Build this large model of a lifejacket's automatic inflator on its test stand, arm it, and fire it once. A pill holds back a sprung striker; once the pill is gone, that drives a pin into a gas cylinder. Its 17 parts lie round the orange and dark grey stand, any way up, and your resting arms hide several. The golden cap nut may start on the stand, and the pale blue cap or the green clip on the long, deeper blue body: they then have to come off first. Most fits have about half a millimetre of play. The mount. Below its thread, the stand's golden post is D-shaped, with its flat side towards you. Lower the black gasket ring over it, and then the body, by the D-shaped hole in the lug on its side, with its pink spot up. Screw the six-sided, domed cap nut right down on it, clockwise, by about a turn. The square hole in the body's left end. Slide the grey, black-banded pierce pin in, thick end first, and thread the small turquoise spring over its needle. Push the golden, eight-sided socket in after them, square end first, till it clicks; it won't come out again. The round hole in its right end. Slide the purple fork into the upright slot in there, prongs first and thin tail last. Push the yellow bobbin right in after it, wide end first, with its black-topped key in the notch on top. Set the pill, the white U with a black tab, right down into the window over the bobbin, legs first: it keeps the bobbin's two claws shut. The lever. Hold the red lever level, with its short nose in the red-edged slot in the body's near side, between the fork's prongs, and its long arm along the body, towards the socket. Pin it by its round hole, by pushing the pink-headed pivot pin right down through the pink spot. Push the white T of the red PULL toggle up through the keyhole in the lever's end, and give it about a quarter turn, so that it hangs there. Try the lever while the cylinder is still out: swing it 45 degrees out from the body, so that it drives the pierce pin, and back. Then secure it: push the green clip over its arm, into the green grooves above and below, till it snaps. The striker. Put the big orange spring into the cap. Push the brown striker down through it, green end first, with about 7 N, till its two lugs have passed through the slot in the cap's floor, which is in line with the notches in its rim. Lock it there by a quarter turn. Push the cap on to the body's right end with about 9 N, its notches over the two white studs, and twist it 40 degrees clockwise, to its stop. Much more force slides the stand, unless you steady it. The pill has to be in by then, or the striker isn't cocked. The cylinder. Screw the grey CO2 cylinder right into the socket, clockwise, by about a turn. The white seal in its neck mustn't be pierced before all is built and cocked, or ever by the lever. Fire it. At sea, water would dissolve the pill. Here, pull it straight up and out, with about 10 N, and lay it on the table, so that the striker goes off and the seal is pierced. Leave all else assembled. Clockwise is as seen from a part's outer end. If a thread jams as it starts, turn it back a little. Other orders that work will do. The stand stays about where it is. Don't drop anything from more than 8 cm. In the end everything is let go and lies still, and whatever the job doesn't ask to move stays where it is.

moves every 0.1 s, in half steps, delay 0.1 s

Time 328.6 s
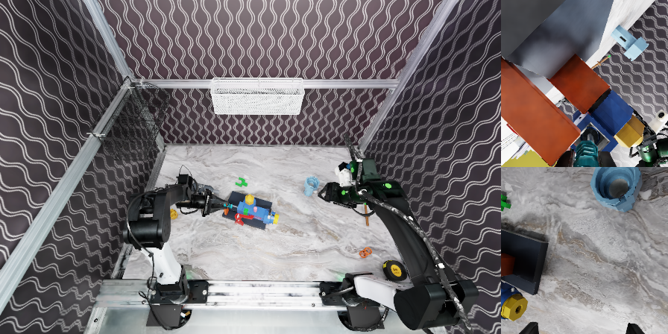C552 R572667350466585540592539495055 L475696355594535506522428566016

L499496502
L498498503
L500498504
L500498504
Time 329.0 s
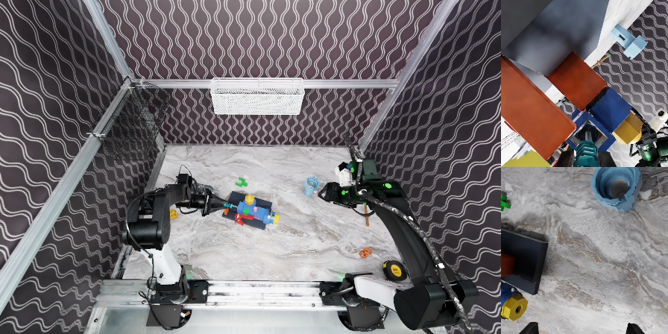C552 R572667350466585540592539495055 L475696355594535506522428566016

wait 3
L502502501
L506502501503500499490
L507502500
L509502496
L511504493
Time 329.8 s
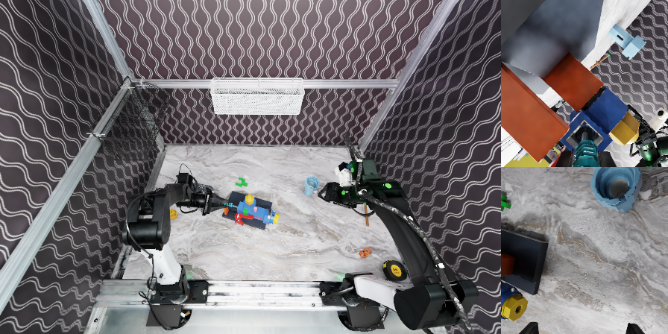C552 R572667350466585540592539495055 L476695356594535507522427565016

L511506490
L513508489
L513508489
L513508489
